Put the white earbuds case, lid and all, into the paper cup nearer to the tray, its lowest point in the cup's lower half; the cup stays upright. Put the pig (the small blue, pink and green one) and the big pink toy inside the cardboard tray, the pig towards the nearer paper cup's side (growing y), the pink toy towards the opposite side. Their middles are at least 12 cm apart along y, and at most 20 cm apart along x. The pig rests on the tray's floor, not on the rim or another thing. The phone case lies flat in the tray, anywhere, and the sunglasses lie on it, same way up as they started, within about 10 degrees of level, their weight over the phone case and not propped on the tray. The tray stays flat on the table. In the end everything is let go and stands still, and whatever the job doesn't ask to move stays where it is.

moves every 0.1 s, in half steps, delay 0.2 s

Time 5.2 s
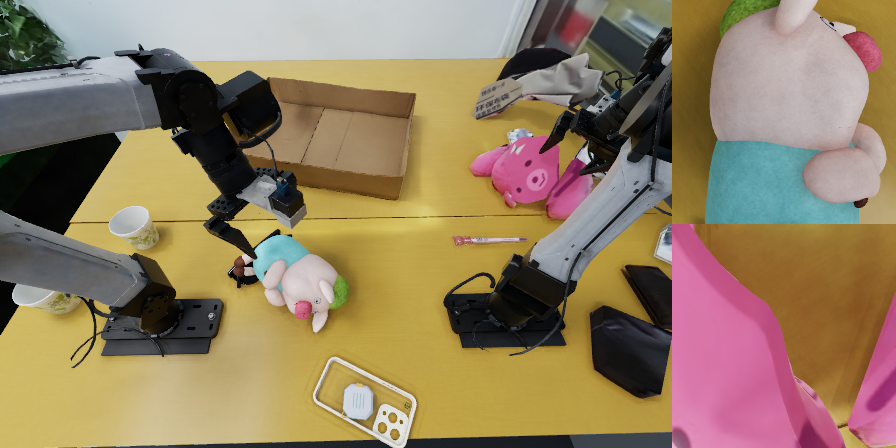C553 R620612372485597521584523451090 L474605319537590476442502419095

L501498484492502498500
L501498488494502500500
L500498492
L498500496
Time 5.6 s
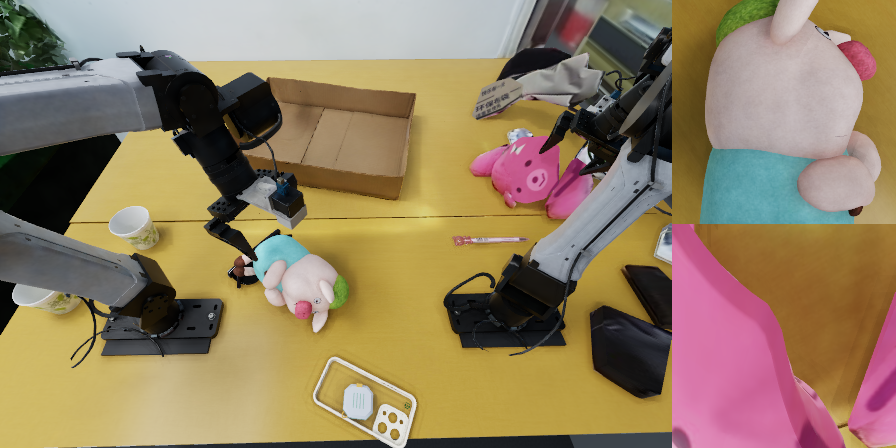C553 R620612372485597521584523451090 L475605318538589474442501419095

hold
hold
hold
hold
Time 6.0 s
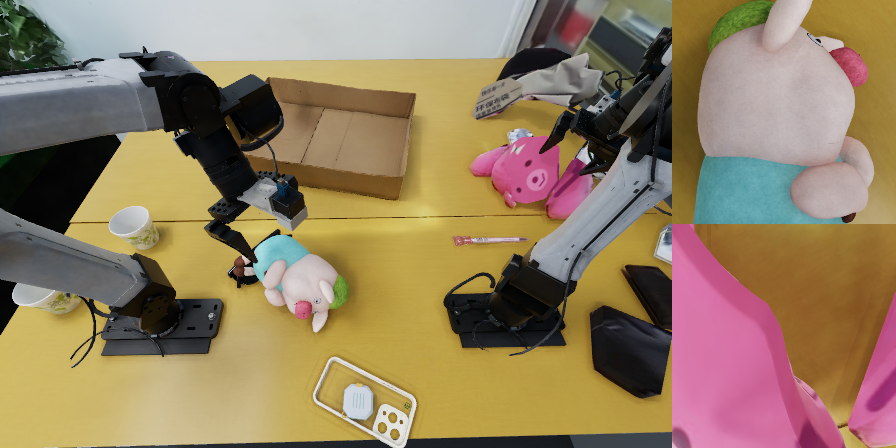C553 R620612372485597521584523451090 L475605317537588472441499419095

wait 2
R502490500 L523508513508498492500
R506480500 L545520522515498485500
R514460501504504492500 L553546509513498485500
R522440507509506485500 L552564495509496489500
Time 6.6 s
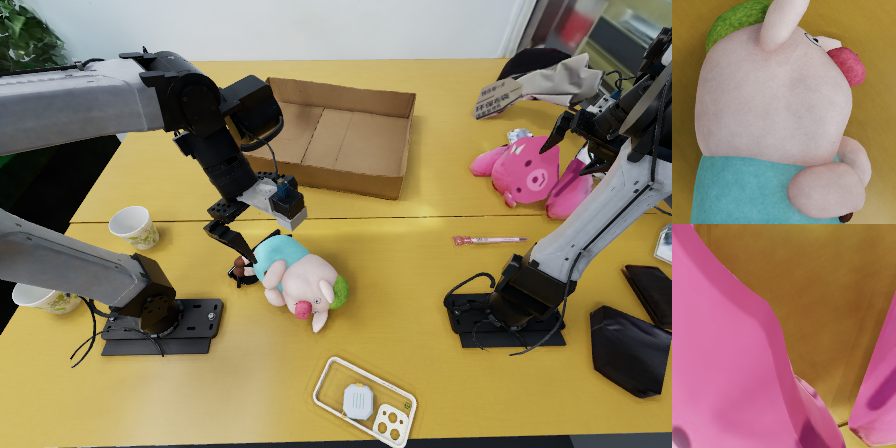C553 R620612372485597521584523451090 L475605317538588472441500419095

R526436507513508481500 L544566492506494494500
R540422506517512475500 L540566494504492498500
R552410505520514469500 L538568494504492498500
R550420505518514471500 L532556498506492500500
